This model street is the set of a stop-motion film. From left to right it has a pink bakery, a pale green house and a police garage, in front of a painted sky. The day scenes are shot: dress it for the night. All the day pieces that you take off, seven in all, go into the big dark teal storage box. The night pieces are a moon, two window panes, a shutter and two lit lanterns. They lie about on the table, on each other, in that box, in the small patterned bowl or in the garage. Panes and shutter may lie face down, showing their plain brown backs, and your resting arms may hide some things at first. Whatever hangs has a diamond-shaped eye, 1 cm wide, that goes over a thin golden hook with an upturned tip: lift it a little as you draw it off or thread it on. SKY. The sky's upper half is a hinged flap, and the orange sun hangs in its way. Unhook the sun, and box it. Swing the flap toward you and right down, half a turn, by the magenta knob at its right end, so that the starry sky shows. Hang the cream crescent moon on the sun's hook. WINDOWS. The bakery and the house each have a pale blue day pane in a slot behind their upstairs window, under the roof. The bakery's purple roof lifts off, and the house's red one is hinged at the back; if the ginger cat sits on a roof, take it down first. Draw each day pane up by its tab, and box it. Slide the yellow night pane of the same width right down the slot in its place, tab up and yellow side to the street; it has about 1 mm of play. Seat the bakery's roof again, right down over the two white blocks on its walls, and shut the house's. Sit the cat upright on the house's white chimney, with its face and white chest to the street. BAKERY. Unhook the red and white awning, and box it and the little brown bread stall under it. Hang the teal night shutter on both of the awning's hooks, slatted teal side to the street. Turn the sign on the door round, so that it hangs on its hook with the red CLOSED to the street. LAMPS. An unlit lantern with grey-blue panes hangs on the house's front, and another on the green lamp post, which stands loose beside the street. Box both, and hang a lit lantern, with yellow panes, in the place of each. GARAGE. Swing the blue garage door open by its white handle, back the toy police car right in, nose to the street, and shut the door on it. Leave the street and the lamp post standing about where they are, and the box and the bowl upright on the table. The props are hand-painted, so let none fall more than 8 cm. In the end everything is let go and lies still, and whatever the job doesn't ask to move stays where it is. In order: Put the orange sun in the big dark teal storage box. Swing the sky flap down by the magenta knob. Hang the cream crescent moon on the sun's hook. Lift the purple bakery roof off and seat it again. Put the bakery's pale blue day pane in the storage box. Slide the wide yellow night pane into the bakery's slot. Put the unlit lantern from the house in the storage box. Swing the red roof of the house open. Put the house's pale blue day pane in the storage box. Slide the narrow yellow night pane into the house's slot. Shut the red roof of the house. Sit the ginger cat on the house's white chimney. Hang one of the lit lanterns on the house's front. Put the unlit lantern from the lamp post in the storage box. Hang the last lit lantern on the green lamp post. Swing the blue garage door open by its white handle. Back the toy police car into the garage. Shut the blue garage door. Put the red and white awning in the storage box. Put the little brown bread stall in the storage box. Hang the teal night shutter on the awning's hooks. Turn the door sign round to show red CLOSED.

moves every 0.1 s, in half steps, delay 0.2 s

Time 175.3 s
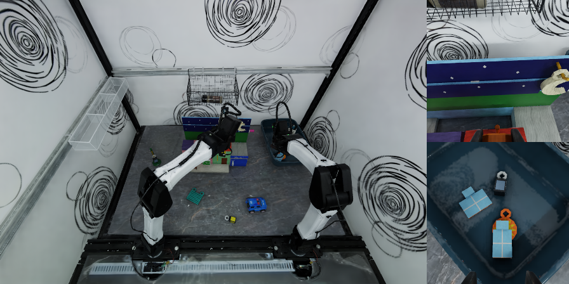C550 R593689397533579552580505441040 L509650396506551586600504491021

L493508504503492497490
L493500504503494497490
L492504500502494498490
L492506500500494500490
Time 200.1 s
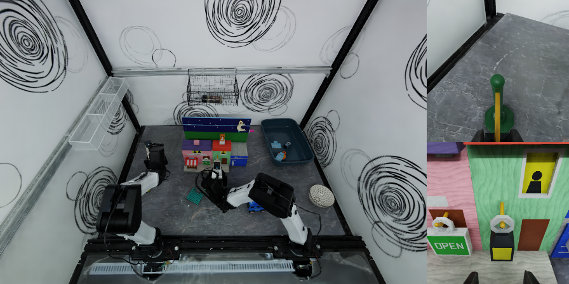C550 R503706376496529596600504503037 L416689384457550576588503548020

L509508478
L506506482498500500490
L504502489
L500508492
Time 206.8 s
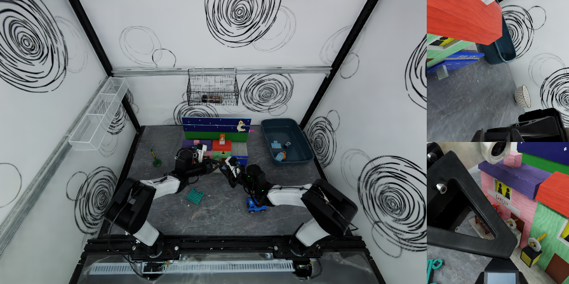C550 R506687363423529556560503580022 L506680367588523541539415465021

R497502497
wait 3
L500500498500500500519
L500500498500500500519
L500500500500500500517
hold
R505500503
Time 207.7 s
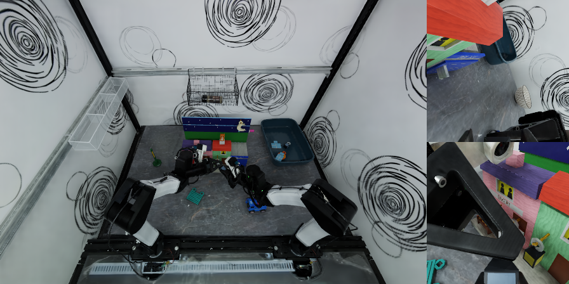C550 R505687362422529556559504581022 L506680367588523541539415465038

R505500503
R505500503 L477508480495502503500
L457514462489504504500
L446500456493504504500
L441478464500504502500
R536518505490508492490 L460474478506504499500
R569536508483516485490 L474486485506504501500
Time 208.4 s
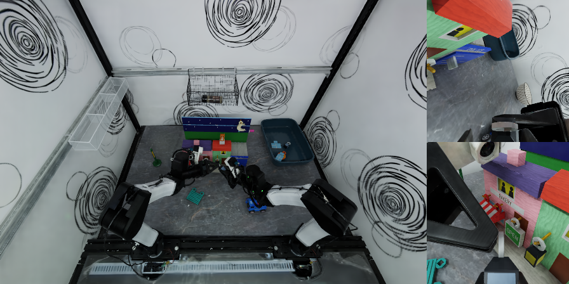C550 R506688362422530555559504581022 L498678364587524543540414467038

R613538523476528485490 L488504484500506502500
R640536531472538485490 L493510485498506502500
R652522549473546487490 L495508485
R652510559474548491490 L495506487
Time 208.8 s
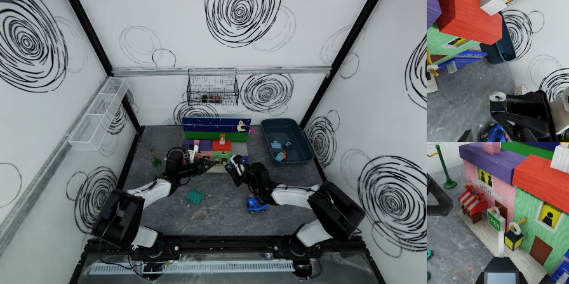C550 R520689368431537562569506572022 L496676364587523543539415466038

R652520568471550490490 L495506487
R647524575469550490490 L495506487
R642526580470550492490 L496504489
R640536582468548493490 L498500492
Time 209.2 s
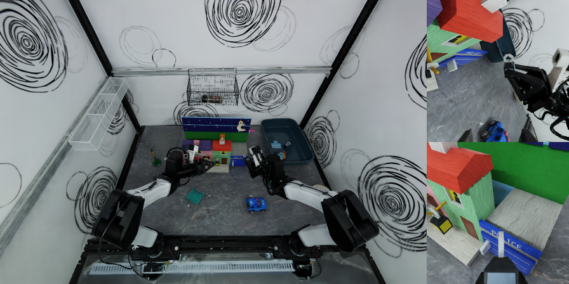C550 R548689382454548575588510547022 L496677363588524541539415466038

R637542587465546491490 L499496496
R634542590465544491490
R627540596465540489490
R623544598465538489490
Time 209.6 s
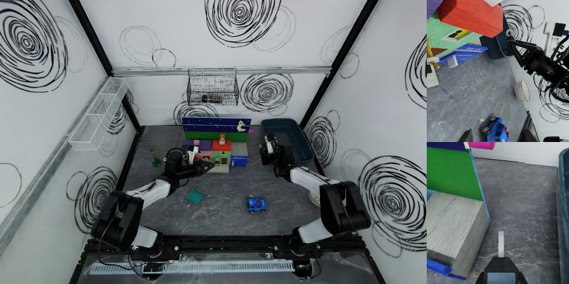C550 R568692397472559576596512526022 L496677362588524540539415465038

R618550600463534490490
R615554596459532490490
R610554593459528490490
R607550590461526490490
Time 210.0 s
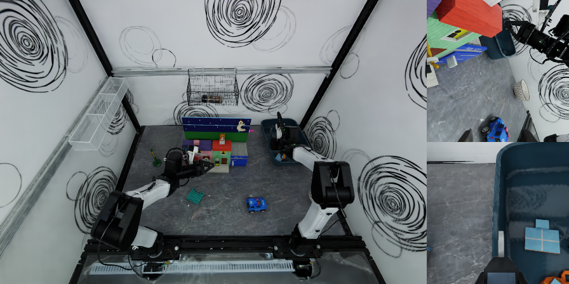C550 R587695418488569571599511506022 L496677362588524540539415465038

R593540580470522492490
R580532575478518492490
R557546555486512493490
R542564542490510494490
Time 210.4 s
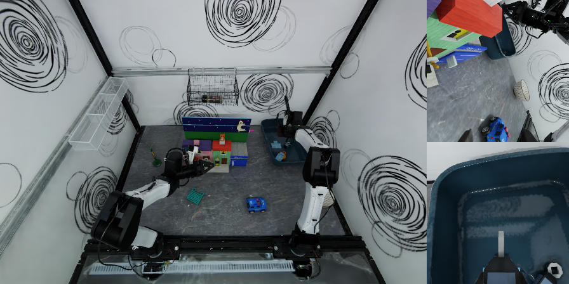C550 R603697438498575566599508493022 L496677362588524540539415465038

R521612510489506496490
R505646497487502497490
R502630491491502496490
R503604497495502497490
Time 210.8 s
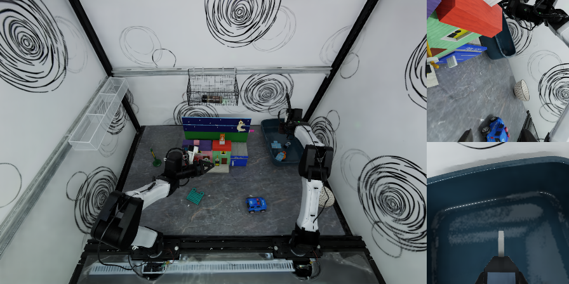C550 R607707443500577564599507491022 L496677362588524540539415465038

R507564503
R508536507
R505526503
R503530497
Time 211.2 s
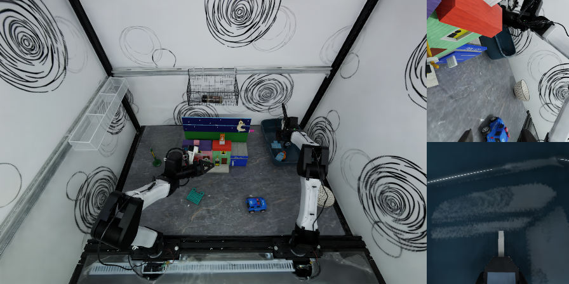C550 R607717443500578563599507491022 L496677362588524540539415465038

R502534491495502497490
R502536489493502497490
R502538489493502497490
R502538489493502497490
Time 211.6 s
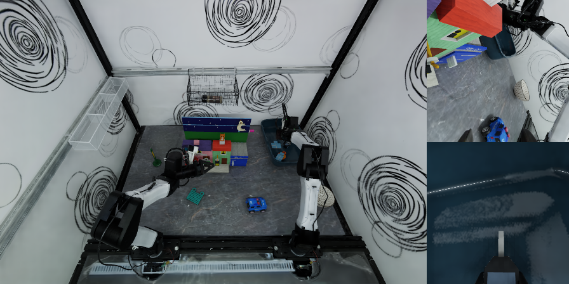C550 R607717443500577564599507491022 L496677362588524540539415465038

R504534489493502497490
R502524491495500497490
R503508497
R500496502
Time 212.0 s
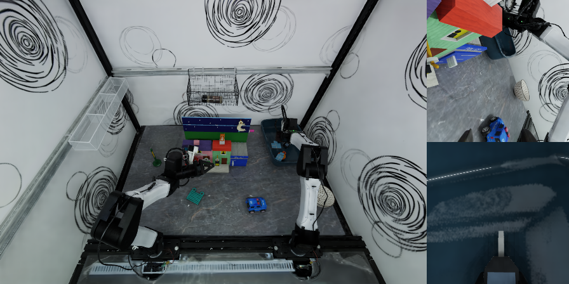C550 R607722442502579561599506489023 L496677362588524540539415465038

R501494504
R498494502
R500496502
hold
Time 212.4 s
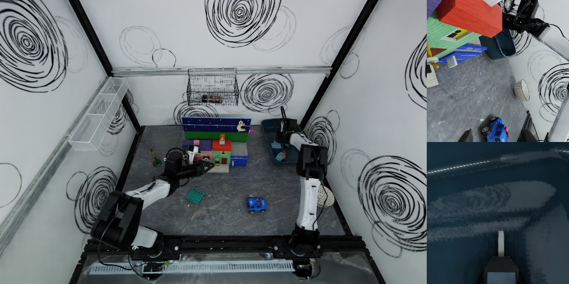C550 R607722442502579562599505490023 L496677362588524540539415465038

hold
hold
R498496500
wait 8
R500496500500502500518 L487490505499494506518
R500498500500502500518 L476478511499488513518
R499476478494502501516 L428504491490472529510
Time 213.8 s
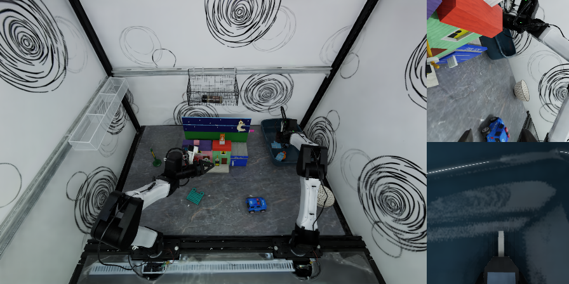C550 R608722442502579562599505490023 L495677362588524541540415466046

R498456453488502503500 L389534471482458541500
R498418453490502502500 L354568448472448551500
R499376465498502500500 L338602432463442555500
R501380485 L336616431457442558500
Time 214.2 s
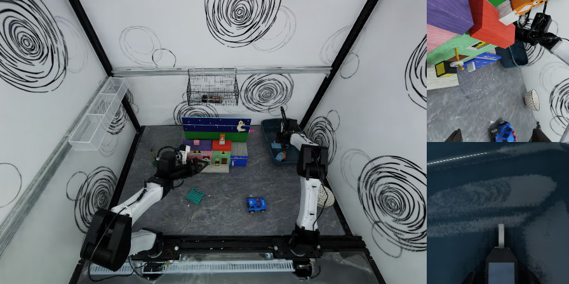C550 R607721437502582558599505490039 L481675360575536556555420477055

R501404496 L337618429455444559500
R500436502504500499500 L336610431460446564500
R502456502504500499500 L333602429463450567500
R502466500 L332592432471456576500
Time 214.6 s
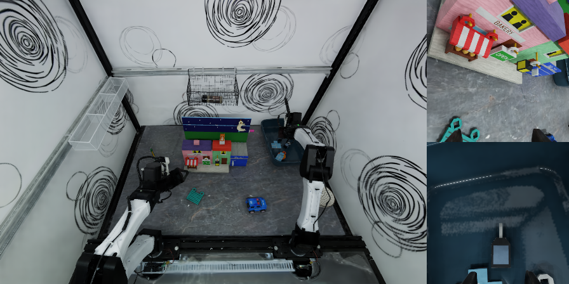C550 R607706438502580560599505490039 L455687352541560568576436511055

R502466502 L328580435477462585500
R502466502 L338552451491472592500
R502466502 L346526468504480595500
R502466502 L377520492505490581500
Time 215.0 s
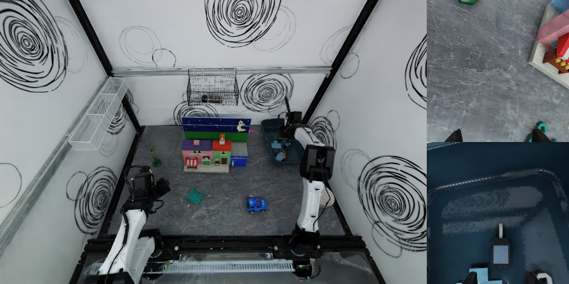C550 R607706437502580560599505490039 L427699341495574567589472537055

R502466502 L404524508504496565500
R502468502 L440526523501502541500
R502472500 L463528528499504523500
R502480500 L480516523499504513500
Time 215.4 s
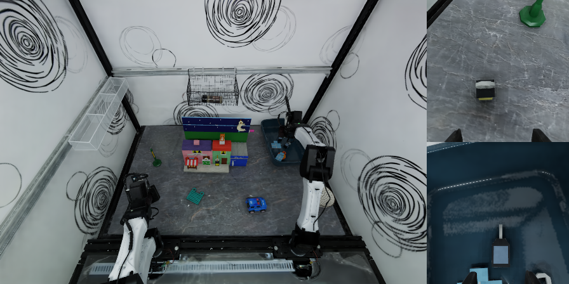C550 R607704438502580561599505490039 L414706340473570566591497541055

R502490500 L490512512497504507500
L495506505499502506500
R502508500 L495502503
R502506500 L496502501
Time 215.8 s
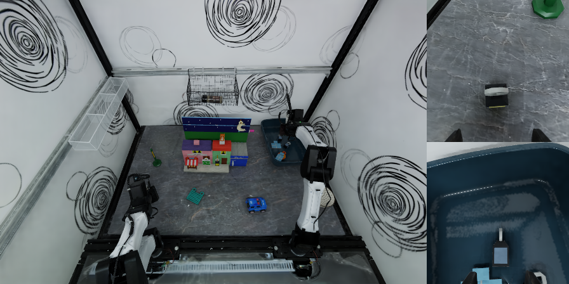C550 R607701438502579562599505490039 L412708341472570565592500540055

R500506500
R500506500
R500506500
R500506500
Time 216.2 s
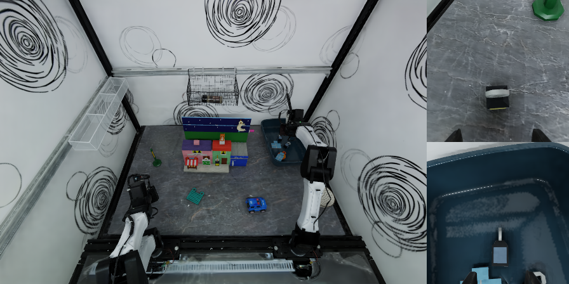C550 R607701438502579562599505490039 L412708342471570565592500540055

R500506500
R500506500
R500506500
R500506500
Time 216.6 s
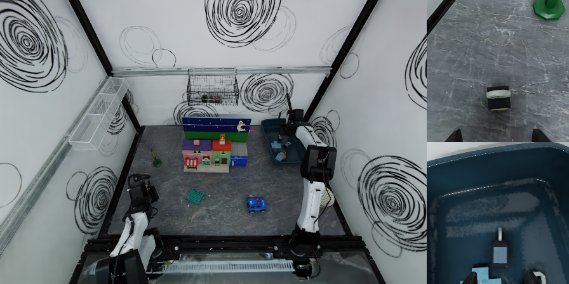C550 R607701438502579562599505490039 L412708342471570565592501539055

R500506500
R500506500
R500506500
R500504500
R500506500
R500504500
R500504500
R500504500
R500504500
R500504500
R500504500
R500504500
R500504500
R500504500
R500504500 L496502517504494501500
R500504500 L489504533509488502500
R500504500 L485510542509486502500
L485510544509488502500
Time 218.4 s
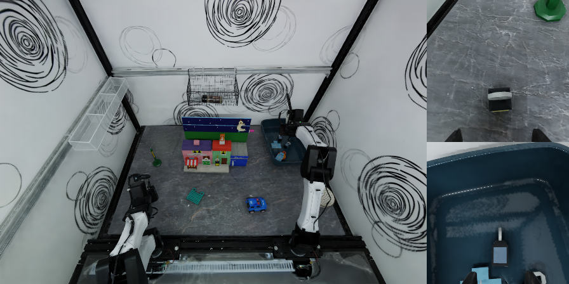C550 R607701438502579562599505490039 L411711343469571564591502541055

R500504500 L484500538511490502500
L482490539513492503500
R500504500 L485490536513494501500
R500504500 L487494534511496502500
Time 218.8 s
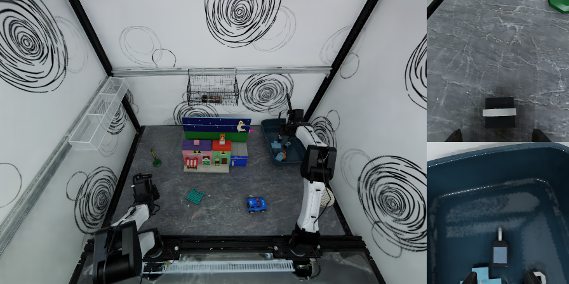C550 R607701438502579562599505490039 L410715346467572561590503544055

R500504500 L488496531510498500500
L488496531510498500500
L489498525508498500500
L490500521506498501500
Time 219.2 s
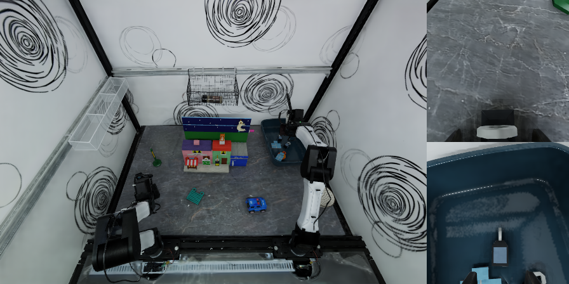C550 R607701438502579562599505490039 L409718348467572561589503545055

L492494518
L493492516
L494492511
L496492509
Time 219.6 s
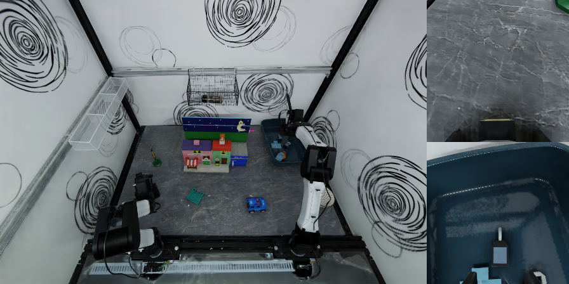C550 R607702438502579562599505490039 L409719349466571562589503545055

L496492509
L496492509
L496492509
L495492507
L497494507
L499496504
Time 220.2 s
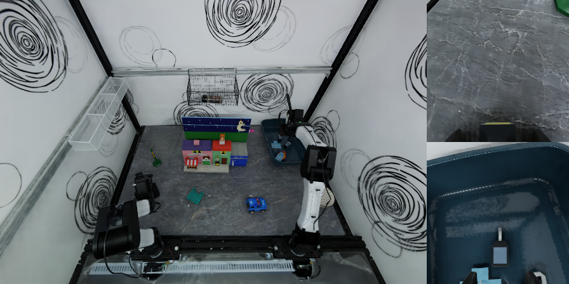C550 R607702438502579562599505490039 L408718350466570562589503546055

L501498504
hold
hold
L502500500500502498460
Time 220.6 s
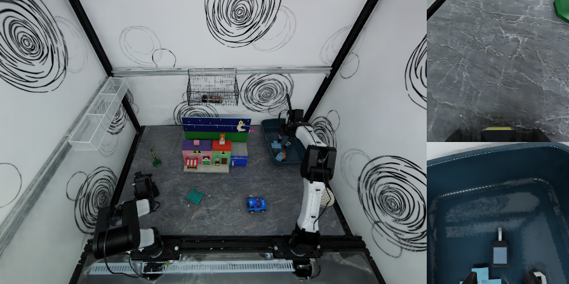C550 R607702438502579562599505490039 L408718350466570562589503546055

L502500500500502498460
L502500500500502498462
L502500500498500500478
L502500498498500500478
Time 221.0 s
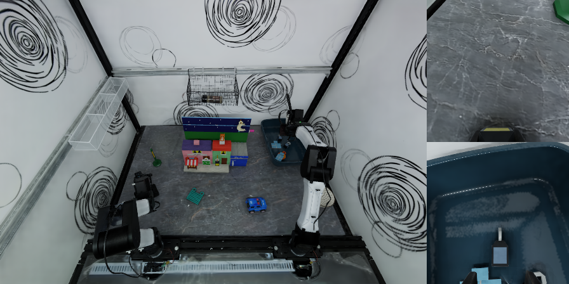C550 R607702438502579562599505490039 L408718350466570563589502546022

L500500498498500500478
hold
hold
hold
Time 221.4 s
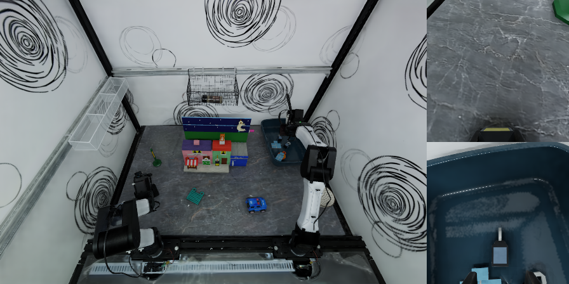C550 R607702438502579562599505490039 L408718350466570562589502546022

hold
L505494487494500499490
L509488476487500497490
L508468482489498498490
L506456490490496500490
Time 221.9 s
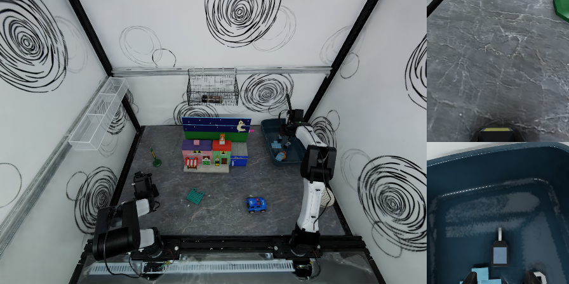C550 R607702438502579562599505490039 L408716349467572561589502546022

L524456517490494500490
L541458540487492499490
L559456565490492500490
L559454575494488501490
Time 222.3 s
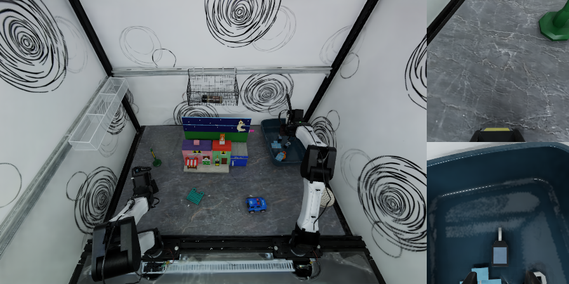C550 R607702438502579562599505490039 L412706354468572562590503544022

L547462576497486503490
L532468573500486502490
L501482561502486502490
L481492553504490501490
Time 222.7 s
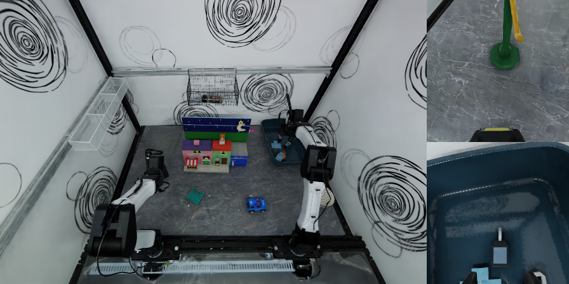C550 R607702438502579562599505490039 L423697370468572562590502543022

L475502534502492502490
L477504525502492502490
L485502517
L491500514
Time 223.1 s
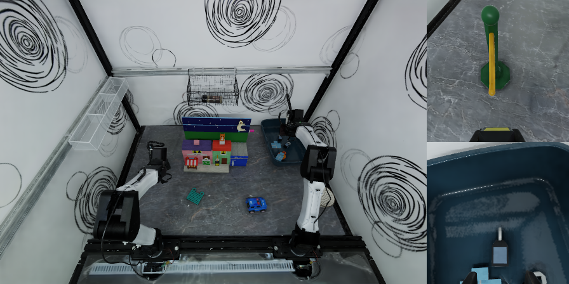C550 R607702438502579562599505490039 L421697376467571561589501547023

L492500510
L492502510
L493500508
L495500505
